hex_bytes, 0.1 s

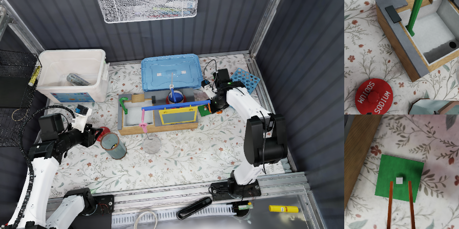R 168 839 474, -13 96 25, 87 -1 49, 30. L -330 756 333, 37 69 62, 91 -12 -40, 50. Camera 923, -2 89 46, 100 2 0

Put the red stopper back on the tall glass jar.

800800800800800800AC37C579C82682C7D880C778
